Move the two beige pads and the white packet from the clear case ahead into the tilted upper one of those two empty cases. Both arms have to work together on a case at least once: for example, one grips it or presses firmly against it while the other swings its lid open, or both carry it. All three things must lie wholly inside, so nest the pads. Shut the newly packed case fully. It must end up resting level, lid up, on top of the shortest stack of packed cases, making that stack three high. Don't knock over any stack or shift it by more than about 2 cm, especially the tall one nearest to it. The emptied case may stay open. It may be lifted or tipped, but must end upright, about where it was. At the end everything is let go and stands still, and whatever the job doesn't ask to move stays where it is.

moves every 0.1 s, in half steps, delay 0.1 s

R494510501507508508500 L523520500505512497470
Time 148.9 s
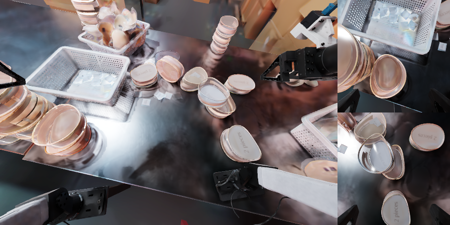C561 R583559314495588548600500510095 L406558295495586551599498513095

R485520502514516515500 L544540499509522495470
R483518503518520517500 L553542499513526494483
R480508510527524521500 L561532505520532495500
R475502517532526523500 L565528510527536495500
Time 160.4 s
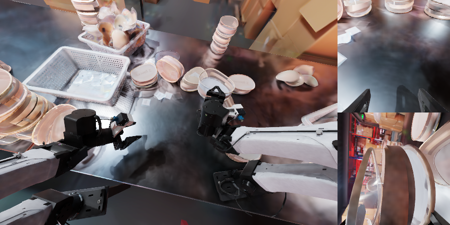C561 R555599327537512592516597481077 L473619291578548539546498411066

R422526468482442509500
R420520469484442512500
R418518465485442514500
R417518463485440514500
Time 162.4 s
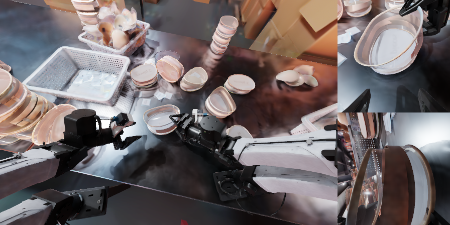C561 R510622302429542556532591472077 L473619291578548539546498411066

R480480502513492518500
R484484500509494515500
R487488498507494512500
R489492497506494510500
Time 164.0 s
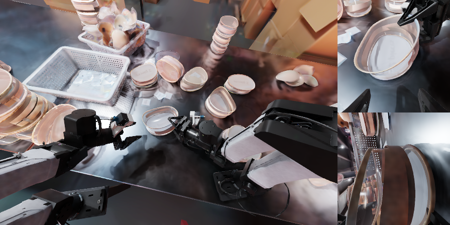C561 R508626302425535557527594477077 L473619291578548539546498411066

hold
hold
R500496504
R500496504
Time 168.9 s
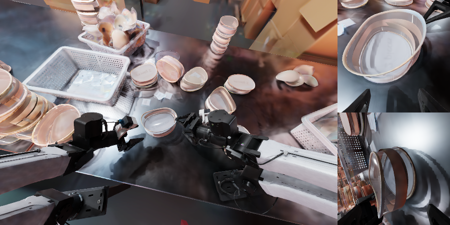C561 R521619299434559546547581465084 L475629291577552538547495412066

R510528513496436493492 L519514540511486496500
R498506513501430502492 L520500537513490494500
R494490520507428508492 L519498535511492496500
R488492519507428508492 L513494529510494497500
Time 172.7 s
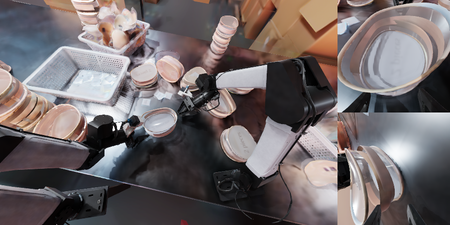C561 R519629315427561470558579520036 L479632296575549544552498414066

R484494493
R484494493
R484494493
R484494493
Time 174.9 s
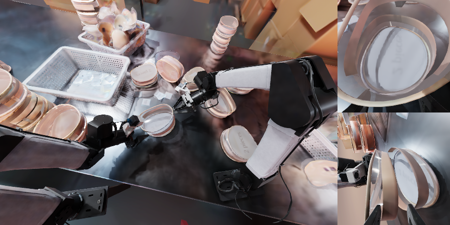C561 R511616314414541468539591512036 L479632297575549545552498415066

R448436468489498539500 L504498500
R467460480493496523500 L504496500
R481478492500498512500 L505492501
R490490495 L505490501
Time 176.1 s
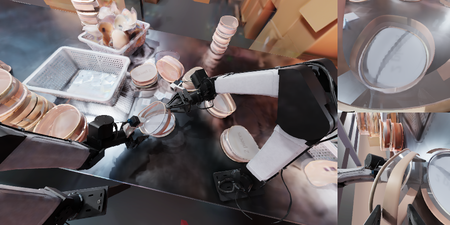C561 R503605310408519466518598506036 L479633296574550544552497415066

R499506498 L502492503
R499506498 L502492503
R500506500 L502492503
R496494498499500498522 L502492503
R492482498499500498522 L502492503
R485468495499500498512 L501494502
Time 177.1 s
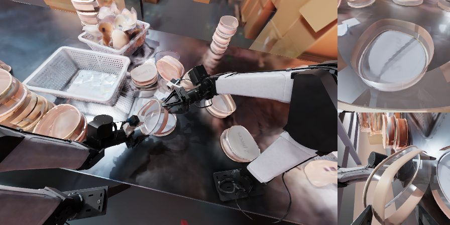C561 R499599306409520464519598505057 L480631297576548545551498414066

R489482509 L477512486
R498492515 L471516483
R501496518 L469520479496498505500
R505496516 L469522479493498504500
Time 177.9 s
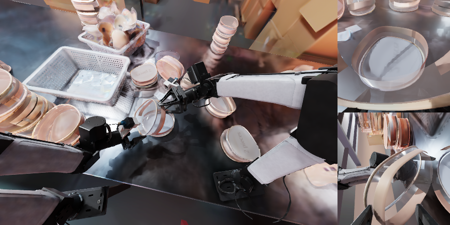C561 R496597305409521464521598504057 L477628295578543545549502413066

R502494508 L473538479485494509500
R504494507 L477540481483494510500
R503494505 L477542481482494509500
R501494502 L477544481480492510500
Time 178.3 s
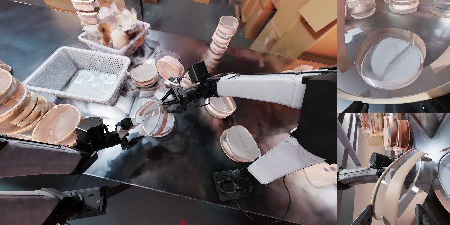C561 R496597306409521465521598505057 L476627294579541545548504413066

R500494500 L477544481480492510500
R499494498 L481542481480492510500
R499494498 L485536486484494508500
R499494498 L489526493487494506500
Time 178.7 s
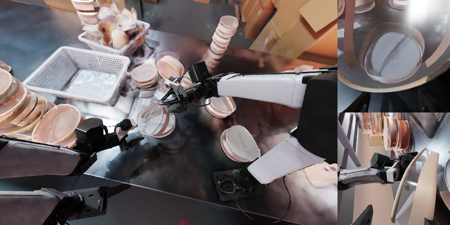C561 R497597306409521465521598505057 L474630293578545545549501413066

R499494498 L491518496491496505500
R499494498 L496514498495498503500
R500496500 L497508499
R500496500
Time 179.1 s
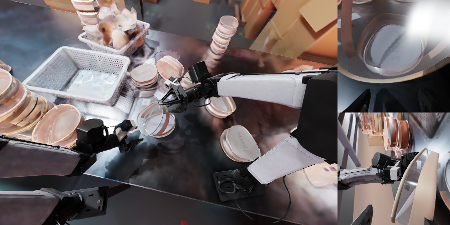C561 R497597306409521465521598505057 L473632292576548544551498414066

R500496500
R498496501 L501496502
R498496501 L503496501
L503496501
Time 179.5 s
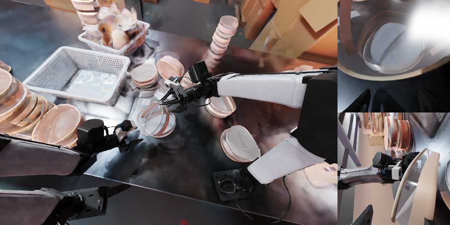C561 R497596306409521465520598505057 L473633292575549544551498414066

L503496501
L501496502
L501496502
L503496501
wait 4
R488486488 L478486487501500497460
R477472477 L453474472502500496460
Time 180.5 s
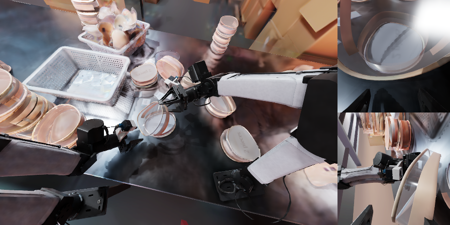C561 R496596306408520465520598505057 L472633292575549544552498414057

R478470478 L454474470502502496460
R467474473 L461462463501506495474
R459484475500504496500 L469458456496510493483
R452494475499506494500 L465450446493510492500
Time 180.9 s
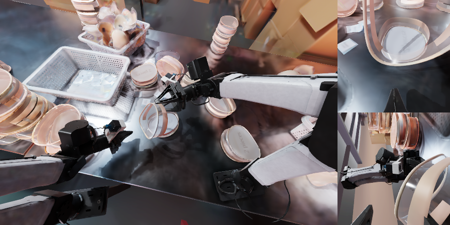C561 R493590303409518463517598507057 L465625291575544550554503416000

R444498473499508494500 L463450443492510491500
R439500476500510496500 L466458436484512489500
R439504481500512496500 L468460440481512488500
R433510478501512497500 L486474450482512490500
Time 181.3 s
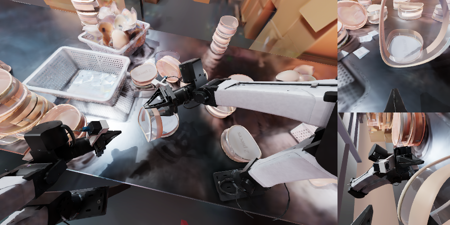C561 R484588296410519461518598506057 L456614287575538553555507417000

R427518476501512497500 L505492457482514490500
R438524482501512497500 L513508464483512491500
R437538484500512496500 L510504478487508494500
R435554485499514494500 L508498486492506495500
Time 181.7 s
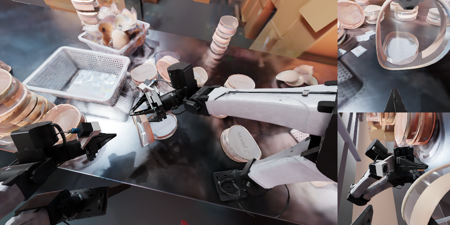C561 R474587289410519460518598508057 L454612283578539549553502415000

R449550493499514494500 L507494489494506494500
R450552491498514497500 L506492494497504495500
R451552492499514498500 L503492498
R479544503501514497500 L502496499
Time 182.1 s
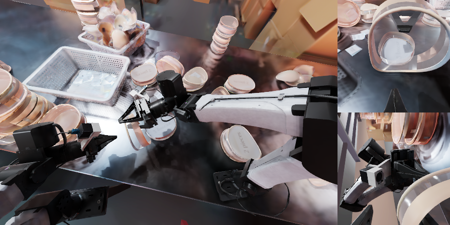C561 R466592285410520461519598507057 L455612281580539546551498414000

R508534514500512496500
R546520533501512497500
R569508545501512497500
R577500538503510498500
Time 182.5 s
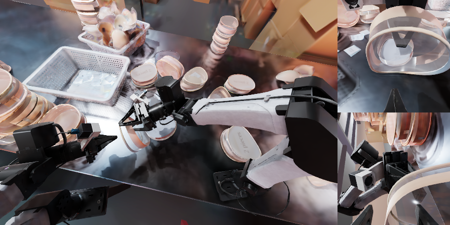C561 R468596286410521463521598505057 L456612281580538546550497414000

R580502531505510492500
R580516524505512485500
R583530522504514479500
R586544527502520473500
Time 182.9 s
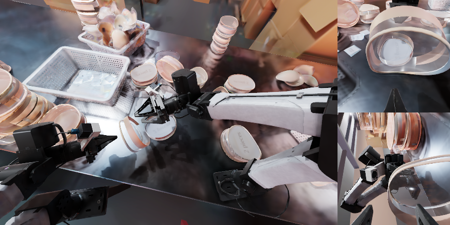C561 R481594293408525470524597507057 L456612281580538546550497414000

R589552528502522468500
R585556528503524466500
R586558530503524463500
R586560530503526463500
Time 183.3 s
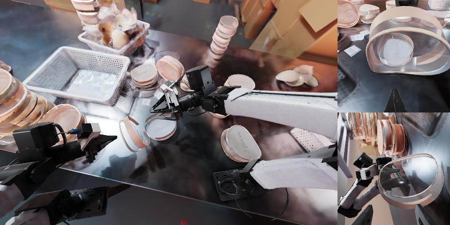C561 R492596298408534478533594506057 L456612281580538546550497414000

R582558528503524463500
R562552518503518470500
R555548514502516473500
R549544512502514476500
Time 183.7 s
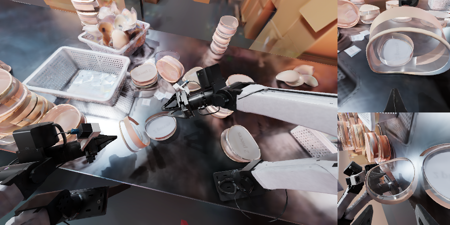C561 R502600302412545488545589503057 L456612281580538546550498414000

R549540515503514477500
R545536513502514480500
R538534510500512481500
R533532508501510483500
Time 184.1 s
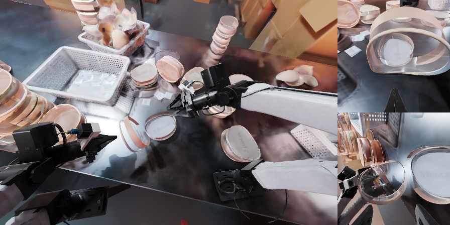C561 R507602305414551493551586502057 L456612281580538546550498414000

R532532506501510483500
R530530507502510485500
R530528507502510485500
R527526507502510487500
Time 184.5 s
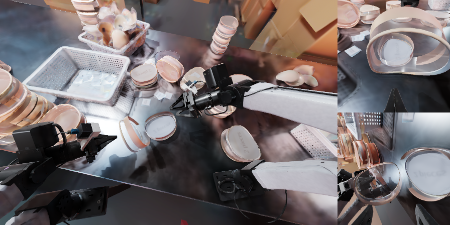C561 R510603306416554495554584501057 L456612281580538546551498414000

R524526504500508488500
R519526500498506489500
R516526500498506489500
R513524499499504491500
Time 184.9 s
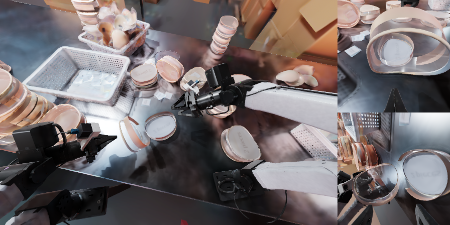C561 R512603306417556497556583501057 L456612281580538546551498414000

R513522502499506491500
R513522502499506491500
R512520500500504493500
R507514500500504496500
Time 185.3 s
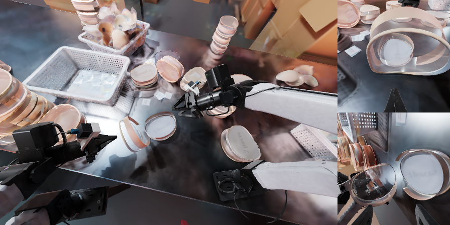C561 R513605306418558497558582500057 L456612281580538546551498414000

R504506502
hold
R499496503
R498496501
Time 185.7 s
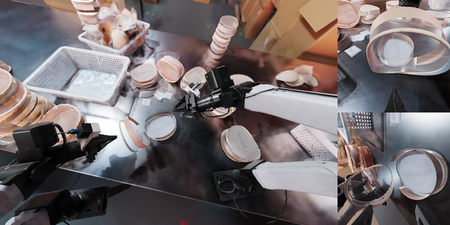C561 R514607306420559498559580499057 L456612281580538546551498414000

R498496501
hold
hold
hold
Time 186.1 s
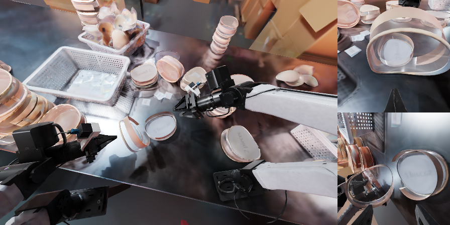C561 R513606306419559499559581500057 L456612281580538546551498414000

R504500519500516500537
R510502536500532500537
R515500552501546502520
R515496563504552502500
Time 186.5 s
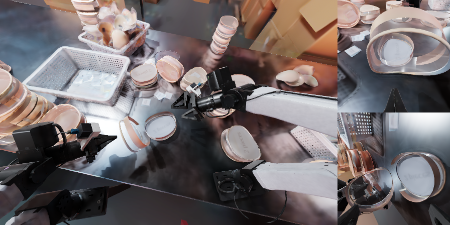C561 R514607308420559504559581494093 L456612281580538546551498414000

R513494572504556502500
R513492576505558504500
R516492577507560503500
R517492574507560503500
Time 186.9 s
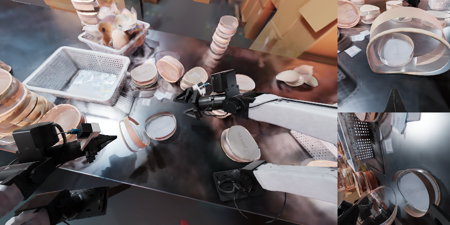C561 R517608316424559525556580479094 L456612281580538546551498414000

R518490576507560503500
R515488575507560503500
R514490573507560503500
R517494571507560503500
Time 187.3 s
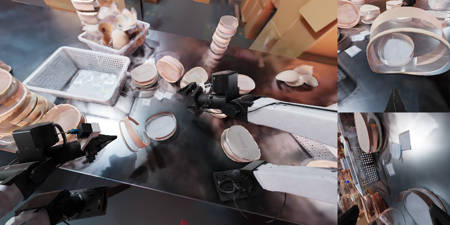C561 R520607327435558549546581465094 L456612281580538546551498414000

R519502570504560502500
R522506571503562501500
R523504573503562501500
R522494575505562501500
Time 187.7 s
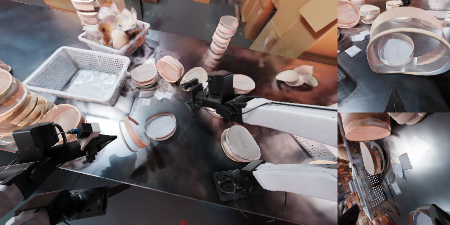C561 R522609333448559562537581455094 L456612281580538546551498414000

R520484579511562503500
R520482579511564503500
R522486575511564503500
R526488573508564502500
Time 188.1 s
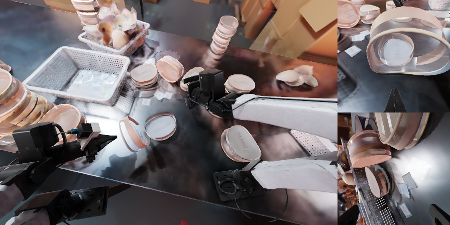C561 R525610343468558575524581447094 L456612281580538546551498414000

R527494572508564502500
R527500572507564500500
R524524563503552498500
R522540548501538497500
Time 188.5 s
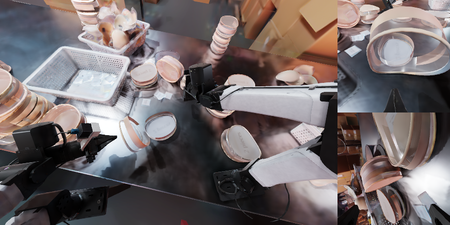C561 R527609354489554583506584446094 L455612281580538546551498414000

R519546535500528496500
R512532528502520496500
R506516529506514499500
R501510529506508499500
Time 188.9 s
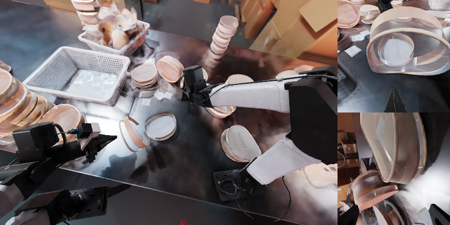C561 R529616358499557582501582443094 L455612281580538546551498414000

R500510528506506499500
R501514525505506497500
R502516522503506498500
R502516522503504498500
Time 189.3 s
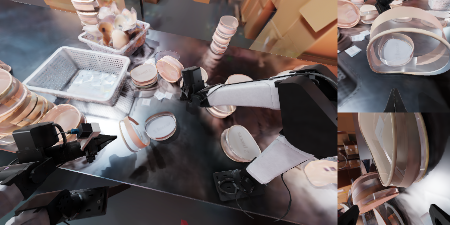C561 R529618359500556583500583444094 L455612281580538546551498414000

R503516524503504498500
R502512522503504498500
R500508519
R498504515
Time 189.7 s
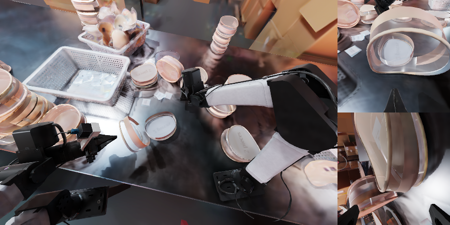C561 R530620361500556583500583444094 L455612281580538546551498414000

R497502514
R497502514
R498504513
R499504510
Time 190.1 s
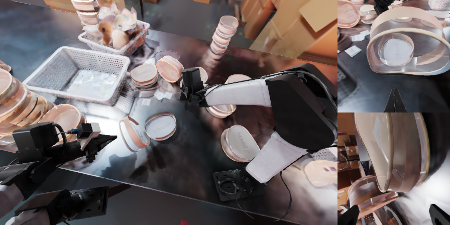C561 R529620362500555584499584445094 L455612281580538546551498414000

R503504505
R504500502
hold
hold
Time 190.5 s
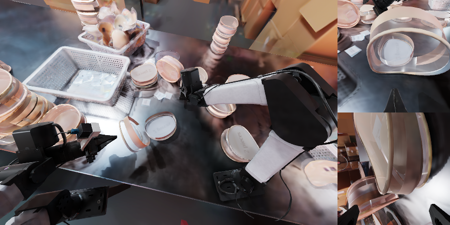C561 R529621363501555584499584445094 L455612281580538546551498414000

hold
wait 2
R506512506500502500500
R513526511
R517524520
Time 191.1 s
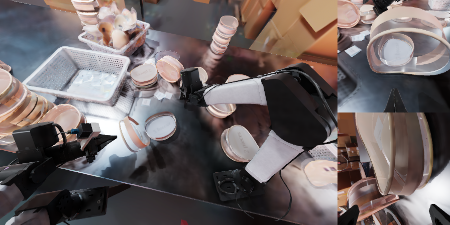C561 R530621363502554584500584446094 L455612281580538546551498414000

R517518525
R512504528
R503496528
R500498528
